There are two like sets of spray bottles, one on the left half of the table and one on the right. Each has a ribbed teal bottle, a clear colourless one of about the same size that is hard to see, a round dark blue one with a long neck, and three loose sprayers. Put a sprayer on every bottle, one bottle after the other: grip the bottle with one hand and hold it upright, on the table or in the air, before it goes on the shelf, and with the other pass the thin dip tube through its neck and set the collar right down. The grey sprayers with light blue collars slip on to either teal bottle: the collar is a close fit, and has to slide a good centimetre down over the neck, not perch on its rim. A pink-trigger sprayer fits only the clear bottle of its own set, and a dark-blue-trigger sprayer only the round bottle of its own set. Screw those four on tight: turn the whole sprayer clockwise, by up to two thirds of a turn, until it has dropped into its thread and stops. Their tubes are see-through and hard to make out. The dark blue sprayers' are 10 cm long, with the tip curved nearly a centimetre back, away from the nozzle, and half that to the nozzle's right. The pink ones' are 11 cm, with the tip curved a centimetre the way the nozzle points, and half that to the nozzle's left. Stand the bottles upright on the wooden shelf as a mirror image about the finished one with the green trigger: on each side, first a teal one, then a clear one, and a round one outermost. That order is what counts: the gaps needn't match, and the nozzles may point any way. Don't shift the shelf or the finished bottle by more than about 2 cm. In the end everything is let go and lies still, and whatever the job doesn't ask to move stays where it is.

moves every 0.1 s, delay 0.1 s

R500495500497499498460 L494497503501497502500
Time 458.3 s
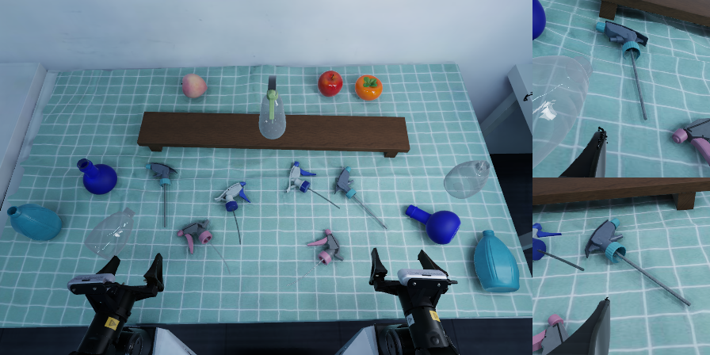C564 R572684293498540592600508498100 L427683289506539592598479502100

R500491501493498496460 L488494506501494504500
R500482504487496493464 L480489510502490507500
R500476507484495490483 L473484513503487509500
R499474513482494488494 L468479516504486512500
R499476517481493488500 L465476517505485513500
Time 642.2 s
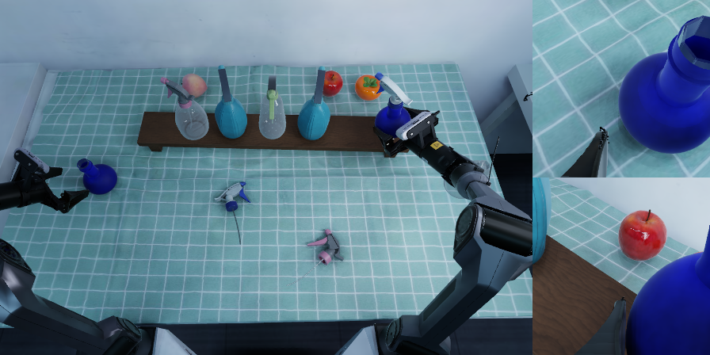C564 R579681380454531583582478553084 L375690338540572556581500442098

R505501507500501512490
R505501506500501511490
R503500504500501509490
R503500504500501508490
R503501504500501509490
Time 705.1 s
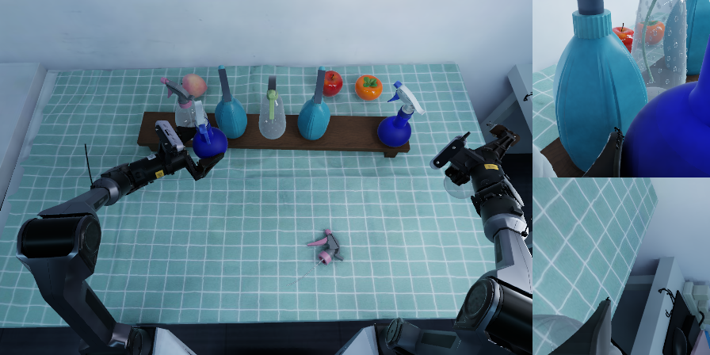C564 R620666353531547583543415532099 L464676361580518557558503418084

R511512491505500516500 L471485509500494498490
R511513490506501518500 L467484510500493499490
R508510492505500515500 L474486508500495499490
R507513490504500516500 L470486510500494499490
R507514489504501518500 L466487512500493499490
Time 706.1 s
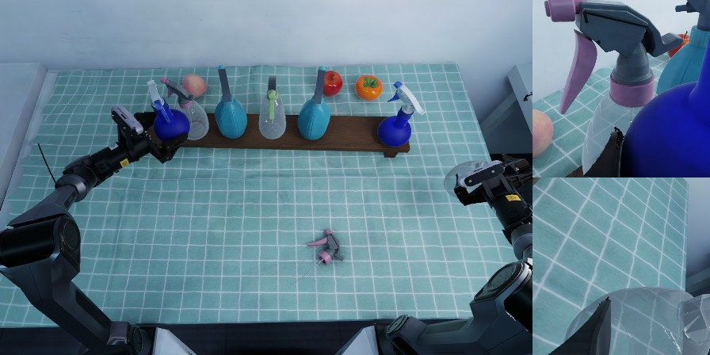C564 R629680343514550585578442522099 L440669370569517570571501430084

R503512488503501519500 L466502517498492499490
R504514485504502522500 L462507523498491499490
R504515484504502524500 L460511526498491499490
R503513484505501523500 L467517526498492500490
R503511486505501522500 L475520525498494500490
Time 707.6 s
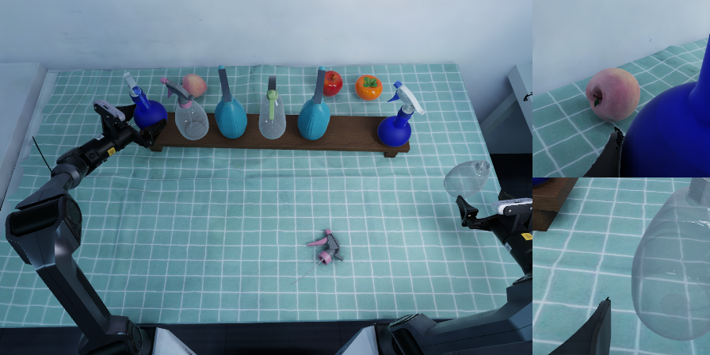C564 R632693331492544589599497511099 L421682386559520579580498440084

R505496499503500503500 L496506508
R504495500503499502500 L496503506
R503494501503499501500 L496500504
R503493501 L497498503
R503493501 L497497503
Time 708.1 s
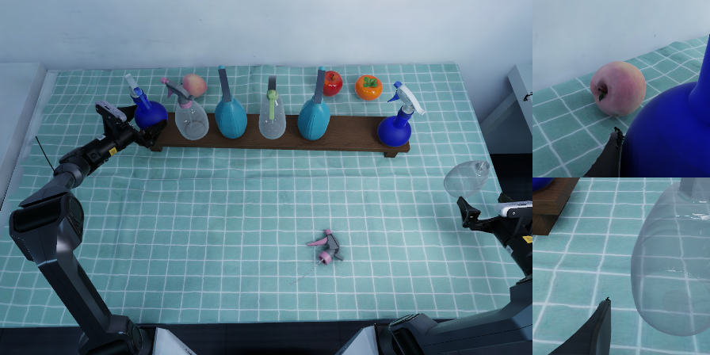C564 R632694330491543590600501510099 L420684387558520579581498441084

R503494501 L497497503
R502495501 L496497503
R501497501 L497498502
L498499501
hold
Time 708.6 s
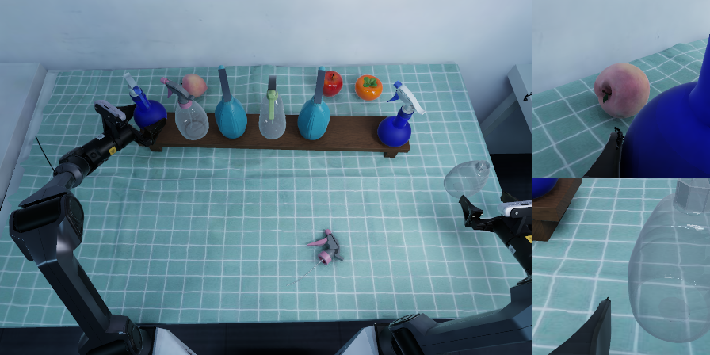C564 R633692330490541591599501511099 L420684388557519580581498442084

hold
hold
R500504506 L501504500
R500508513 L501509500500500501490
R499514524 L500516500499500502490
R499518531 L500521500499500503490
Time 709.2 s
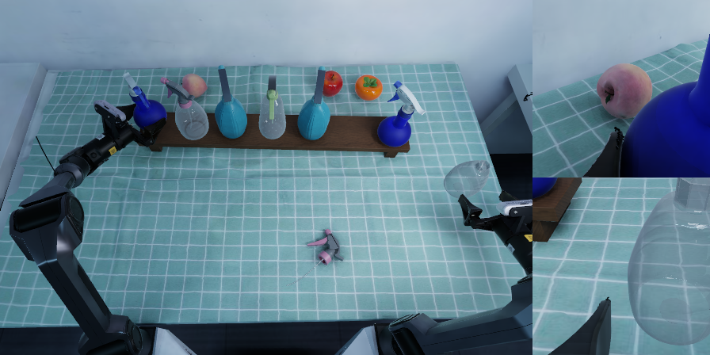C564 R633694332489541591599502511099 L419685388557519580582500442084

R501515525 L501518500
R502515522500502497500 L501515499
R502513520500501497500 L502513499
R502513520 L502512498
R502510516 L503510498
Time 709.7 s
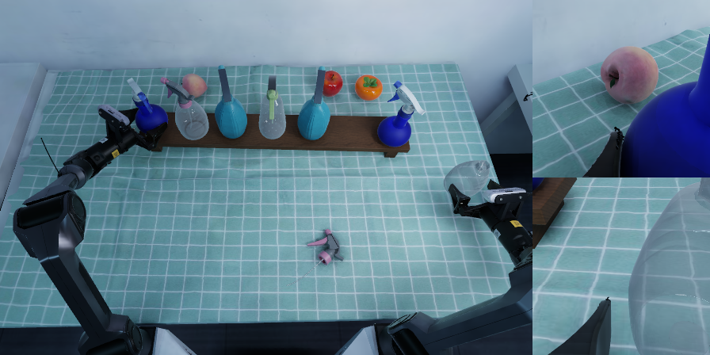C564 R632700342489540591599501512099 L419690389556521580582502443084

R501508513 L503508498
R501507511 L503507498
R501507511 L503507497
R501506510 L504507497
R501505508 L504506497
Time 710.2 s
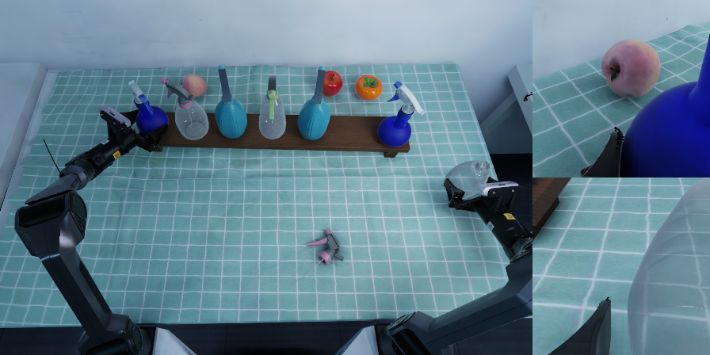C564 R632703347489540591599501512099 L418692389555521580582502443084

R501505508 L504505497
R501505509 L504505497
R501504508 L504504497
R502503505 L504504498
R502502502 L503502498
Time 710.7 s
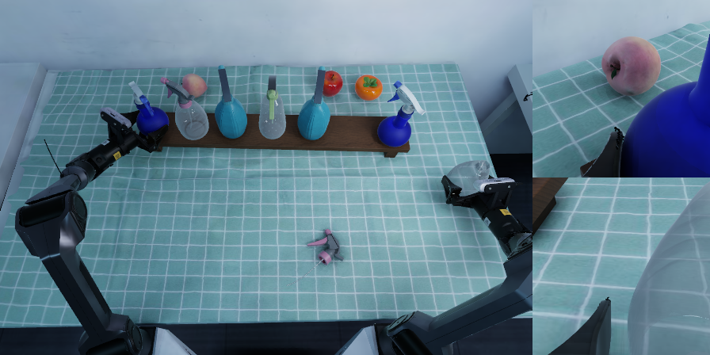C564 R631704349489540591599501512099 L418692389555521581582502443084

R502502501499502499460 L503502498
R502502501499502499460 L503502498
R501502501499501499460 L502502499
R500502501498501499460 L502502499
R500502500499500499460
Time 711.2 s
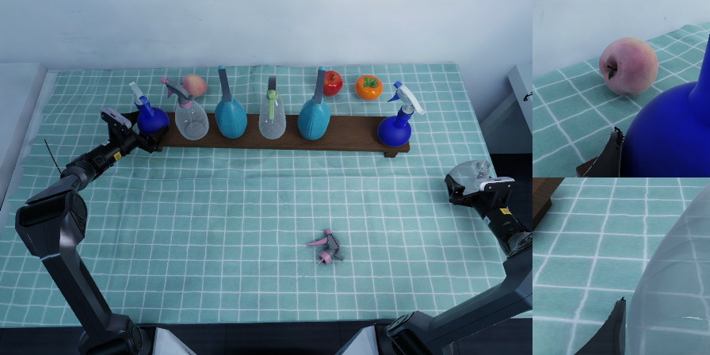C564 R632704350490540591599501511083 L419692388556521580582501443084

R500502500499500499460
R500502499
R500502499
R500502499
R500502499
R500502499
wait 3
R500499500 L500501500500500501516
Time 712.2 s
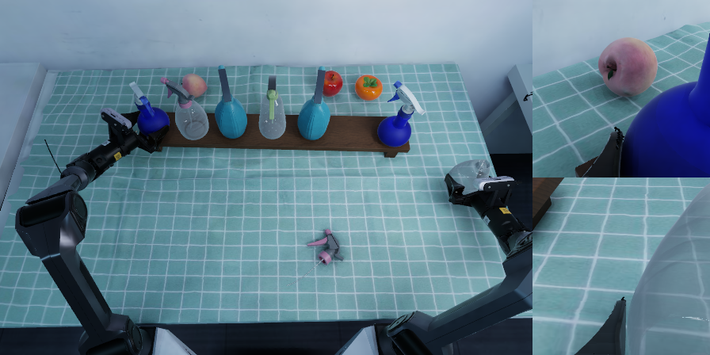C564 R632704350490540591599500511083 L419692388556521580582502442084

R500496500 L500501500500500500516
R500494501 L500501500500500500514
R500493501 L497499501
R500491501 L491494496
R500489502 L487492491
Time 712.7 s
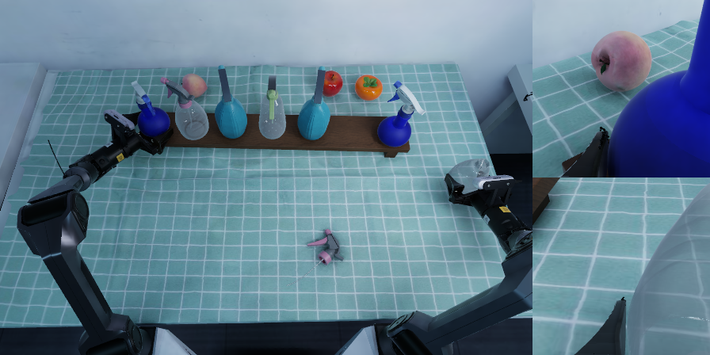C564 R632704350491542590599499510083 L420694388557522579581500442098

R501487506501501501490 L481484481
R502485510502502500490 L475475474
R502485510503502500490 L478475478
R502483511504502500490 L480469481502499502460
R503481512505503501490 L482463483502498502460
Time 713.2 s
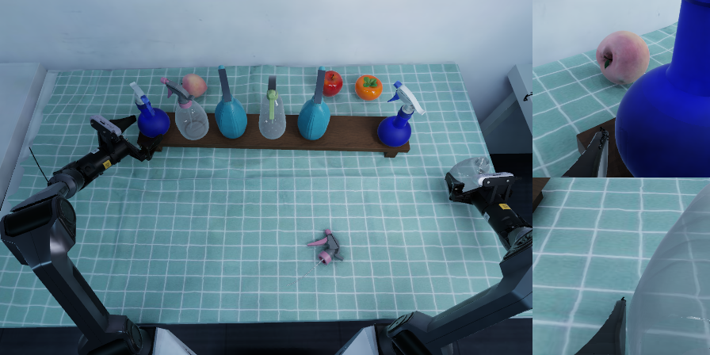C564 R632704351493545589600499508083 L415690380556522580582500442092

R503481513505503501490 L483461484502498502460
R503480513505502500490 L484457489502496502479
R503479513505502500490 L487454493502495502492
R503478513505502501490 L489451496502493502500
R502480511506502501490 L490466498501494502500
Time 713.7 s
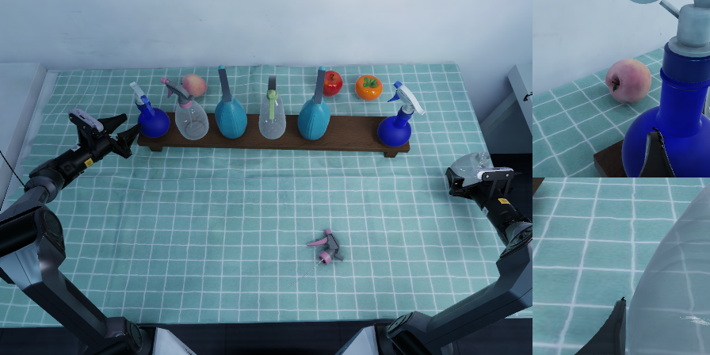C564 R633702354497545589600497505083 L411675376554522581583504444046

R502482513506503501490 L492467500502493501500
R503482516506503501490 L494463500502492501500
R503483518505504500490 L495455501503491502500
R503484515505503500490 L496463501503493501500
R502485515505503501490 L500463501504493500500
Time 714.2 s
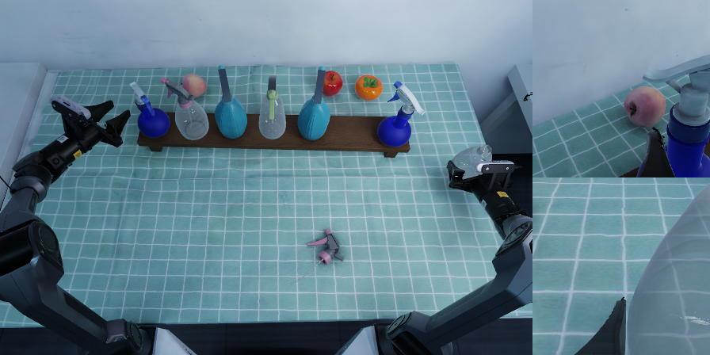C564 R634700358501544590600497501083 L409661375547521586587507451046

R502485516505503501490 L503459502504493500500
R502485518505503501490 L505452502505491500500
R501487515505502501490 L503460502505493499500
R501488514505502501490 L505459502506493498500
R500489515505503501490 L507456502506493497500
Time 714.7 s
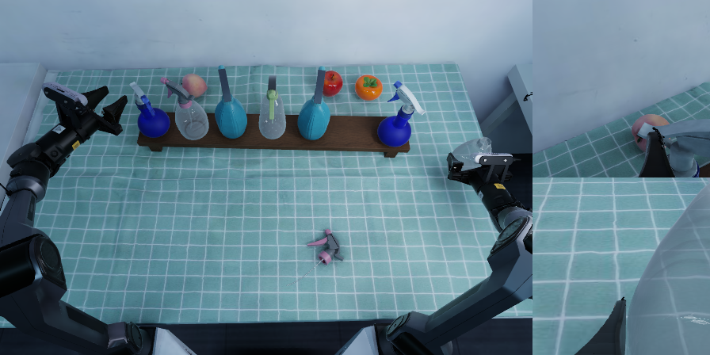C564 R634699362505544590600496497083 L412649375541518589590510457046

R500489517505504501490 L510449502507492497500
R500489514505502501490 L506457501506493497500
R500489513505502501490 L508457500507493496500
R500490513505502502490 L511456499507493495500
R500491514505502502490 L515451498507493494500
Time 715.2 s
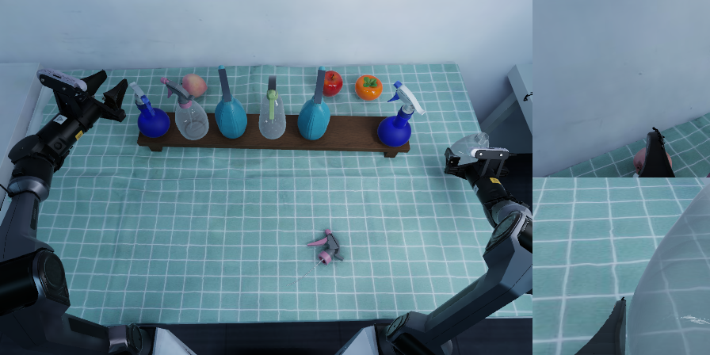C564 R634699366509544590600496492083 L417635376535511593593509464046

R500491512505501501490 L510460498506494495500
R499491512504501501490 L511460497506494493500
R499491512504502501490 L514458496506494492500
R499491513505502502490 L519453495506494491500
R499490512505501502490 L514460495506495493500
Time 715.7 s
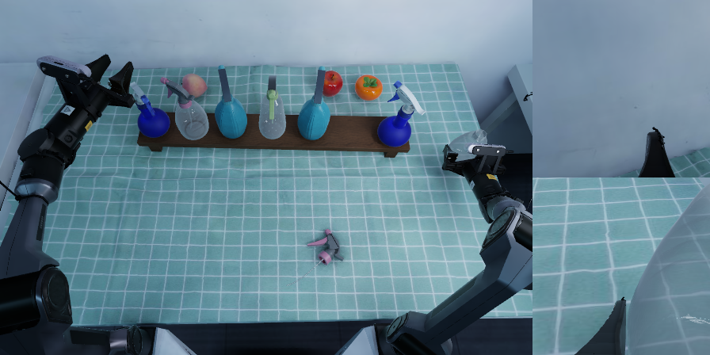C564 R634700369511544589599497489083 L425623376531504595595505469046

R499491512505501501490 L515462493505495491500
R499491512505502501490 L519463492504495489500
R498492513505502502490 L524460490504495488500
R499490511505502502490 L516466492504496490500
R500491510505501501490 L519469490502497489500
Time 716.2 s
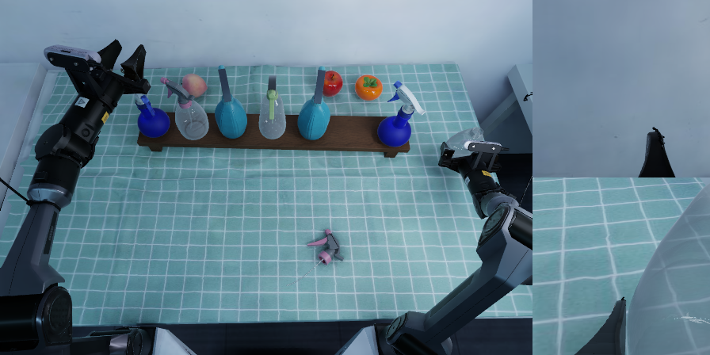C564 R633702371513544589599498486083 L436612374527497596596495473046

R500492508505500501490 L524472489500497488500
R500493508505500501490 L531471486499498486500
R500492507505500501490 L520475489500498489500
R500491507505500500490 L520480488498499489500
R500491507505500500490 L525485487495499489500
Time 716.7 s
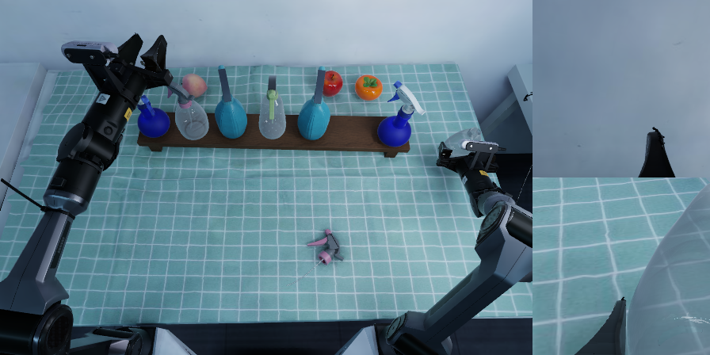C564 R633703372514545588599499485083 L448606371526496597595482474046

R500492508505500500490 L533487484493500487500
R500493508505500501490 L536491482492501489500
R499495507505499501490 L535495482491502491500
R499497507505499501490 L534498482490502492500
R499496506505499501490 L521496487493501494500
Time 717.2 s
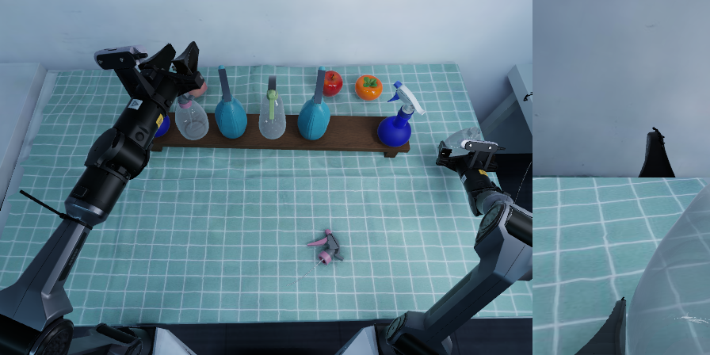C564 R633704373515544588599498484083 L464606365528503596591466475046

R498497505504499501490 L521499487492502496500
R498498504504500501490 L525503485491503496500
R498498504504499501490 L531507482490505497500
R498498504503499502490 L522504487493503497500
R498499504503499502490 L522507487492503499500
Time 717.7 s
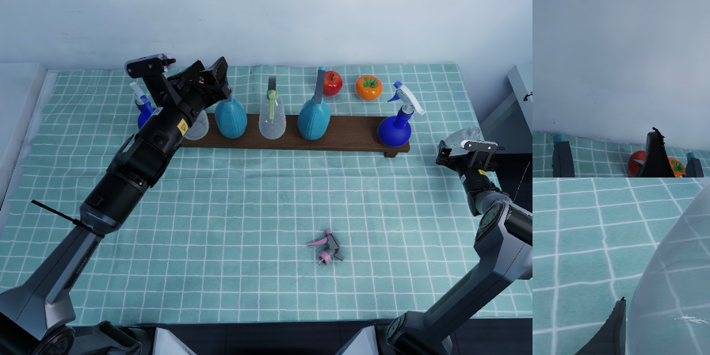C564 R633704373516543589599498484083 L476610359533515593587457476046

R498499504503499502490 L525509485491504500500
R498500503503499501490 L531513482489505500500
R498500502 L523510487492504500500
R499500502 L522511486492504500500
R499501501 L524513484492505501500
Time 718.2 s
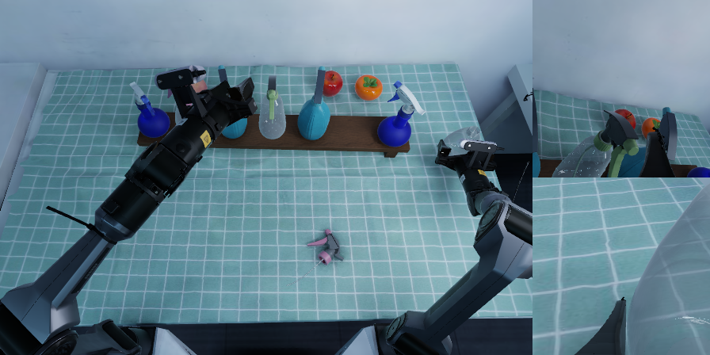C564 R633704374515541590599499485083 L488616353539527588586454476046

R500501501 L529515480490506502500
L521511486492505501500
L521512485492505502500
L523513482492506503500
L528516477491507504500
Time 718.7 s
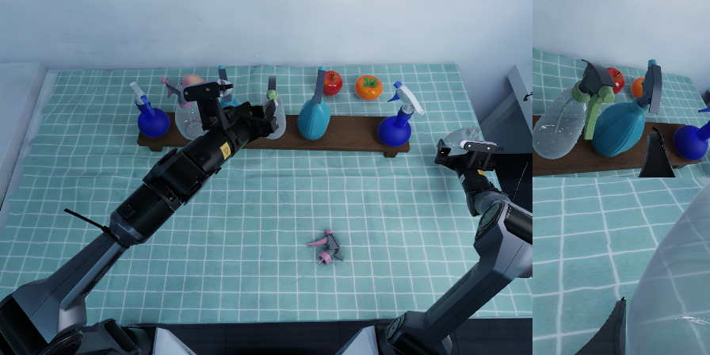C564 R633704374514541590599499485083 L498623346545538581585453475046

L520511483493505503500
L519512482493506503500
L521514480493507504500
L525517475491508505500
L519512481493506503500
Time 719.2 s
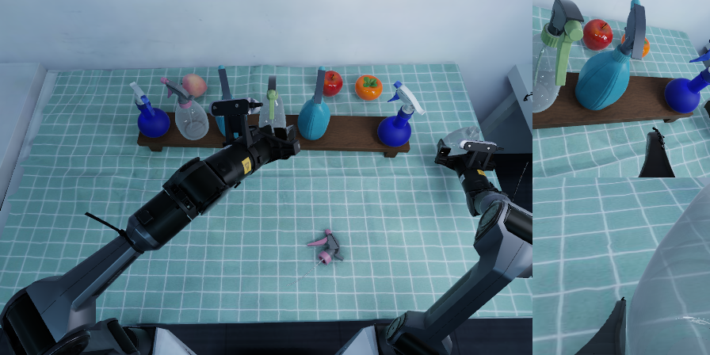C564 R633704375514540590599499485083 L508631337550550571585455472046

L518513480493506504500
L519515478493508505500
L523518474492509506500
L517513480494507505500
L516514479494507505500
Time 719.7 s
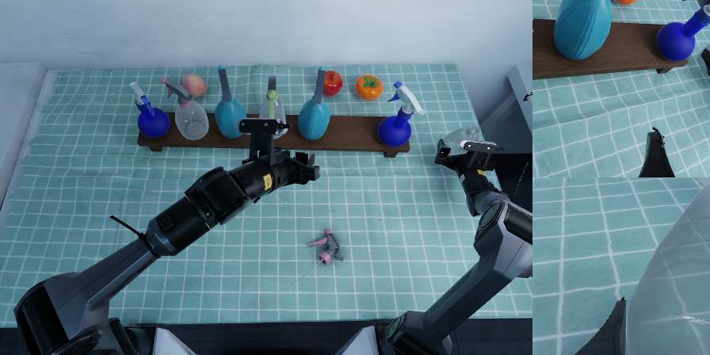C564 R633704375514540590599499485083 L516640328553561559585458467046

L517515477494508506500
L520519472493510507500
L515513479495508505500
L514515479494508506500
L515516477494509506500
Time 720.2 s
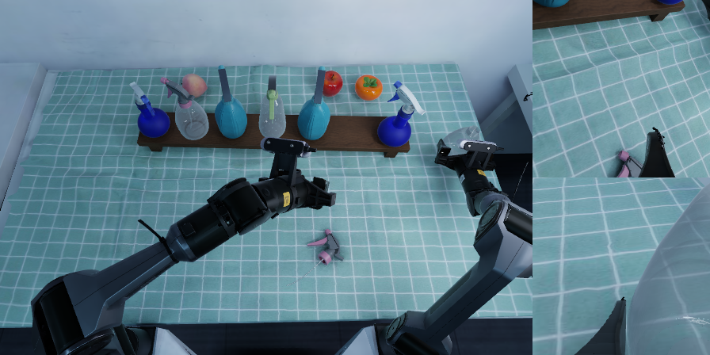C564 R633704375514540590599499485083 L523647319553570548584462462046

L516520473493511507500
L516524471493512509500
L516525471493513510500
L514523474494512509500
L512525475494513509500
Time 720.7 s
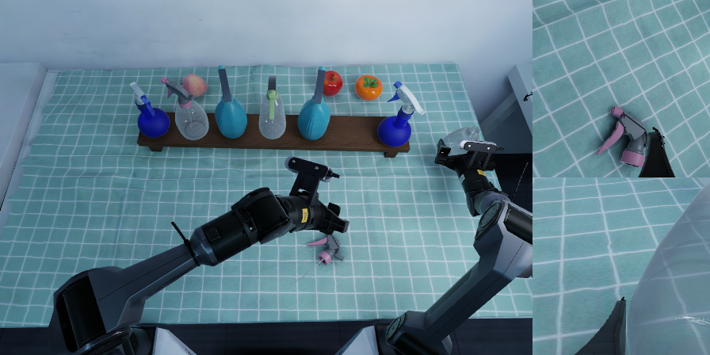C564 R633704375514540590599499485083 L529659307549581532582469452046

L511528476494513510500
L510524480495512509500
L508528482495513510500
L507531484495514510500
L505527487496512509500
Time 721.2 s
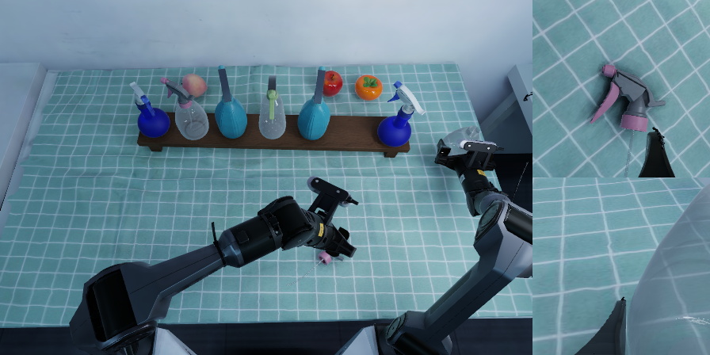C564 R633704375514540590599499485083 L533670299542589518577475442046

L503528492496511508500
L501525497497510507500
L501523499497509507500
L500519501498507506500
L500512502498505504500
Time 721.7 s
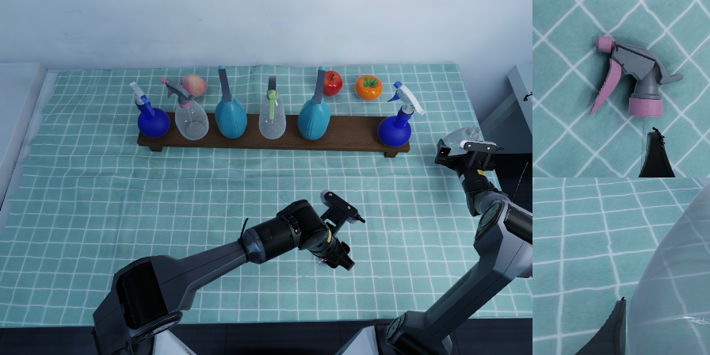C564 R633704375514540590599499485083 L534685295532595506569481430046

L499508503499504503500
L499505504499503502500
L498505505
L498505506499501501500
L498505506499501502500
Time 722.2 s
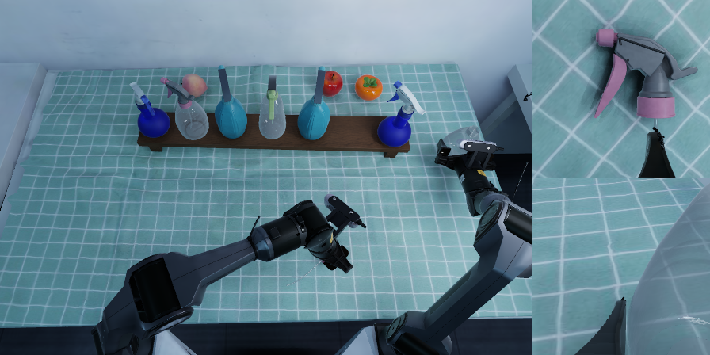C564 R633704375514540590599499485083 L534690295527596503566484427046

L498506506499502502500
L498504505
L498500505
L499497504
L499497504
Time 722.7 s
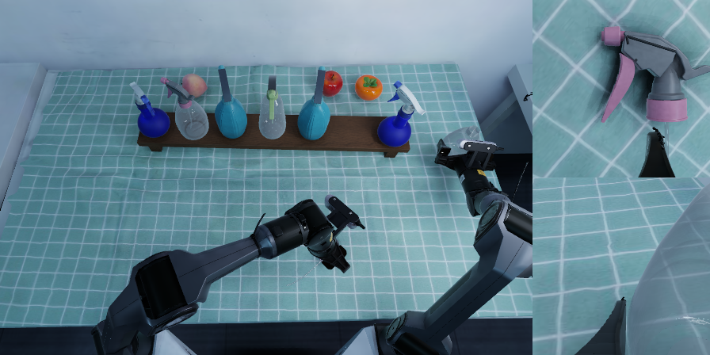C564 R633704375514540590599499485083 L533693296525597502564485425046

L499497504
L499497503
L500497502
hold
hold
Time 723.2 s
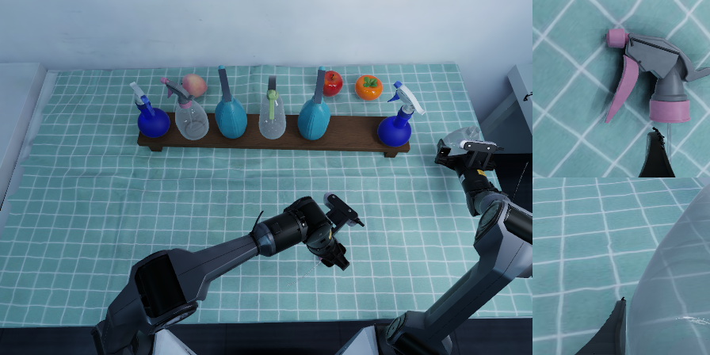C564 R633704375514540590599499485083 L533693297526597502565484425046

hold
hold
hold
R500501500500500501518
R500501500500500501518
R500501500500500500515 L500501500
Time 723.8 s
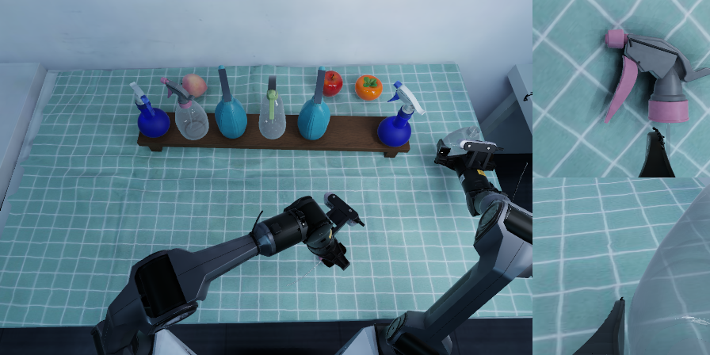C564 R633705374514541590599500485091 L533692297526597502565484425046

R499493501
R498486496
R498484490
R495478479
R495474471 L499501500
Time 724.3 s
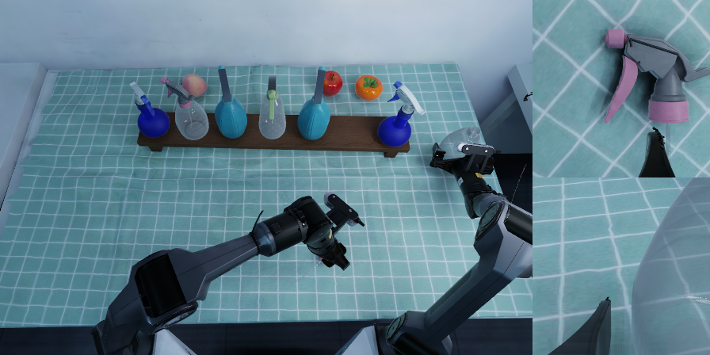C564 R632706372514544589599500484099 L533692297526597502565484425046

R496476477503500500500
R494478480506500500500
R491480482508500500500
R490481483508500500500 L500501499
R495483488507501500500 L500500500
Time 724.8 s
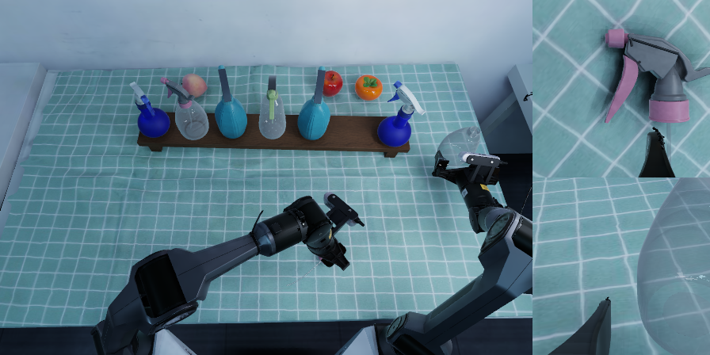C564 R629700362513541590599501485099 L533692297526597501565484425046

R498485490510503499500
R498487490512504498500
R499488490512505498500 L500500500
R500490491511505498500
R502492492510505498500
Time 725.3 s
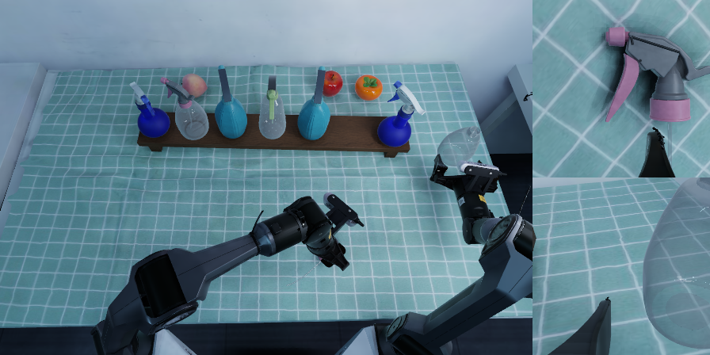C564 R627697358517532593598501482099 L533693297525597501565484425046

R502494491508506497500
R502495491507506497500
R502495493506504497500
R501495497505502498500
R500495499503501499500
